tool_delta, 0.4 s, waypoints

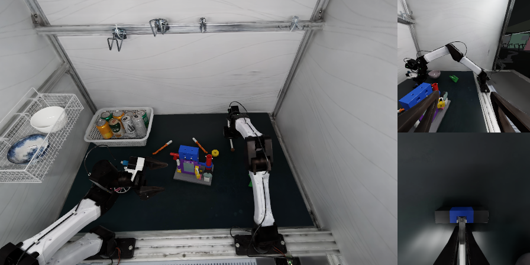R 184 865 704, -2 94 35, 100 1 3, 10. L -130 594 305, 100 -5 4, 4 0 -100, 88. Camera 879, 0 76 65, 100 1 0

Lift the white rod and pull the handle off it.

R511494478503504497495 L500500500500500500501
